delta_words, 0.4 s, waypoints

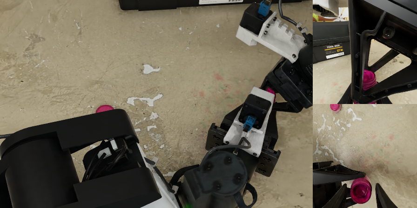R 162 610 407, -50 86 9, 56 24 79, 46. L 155 632 399, 45 -2 89, 89 2 -45, 33. Camera 716, 0 84 54, 100 0 0

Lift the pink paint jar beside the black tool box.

R right 2 up 28 away 5 tipaway 0 open 1 L right 0 close 6
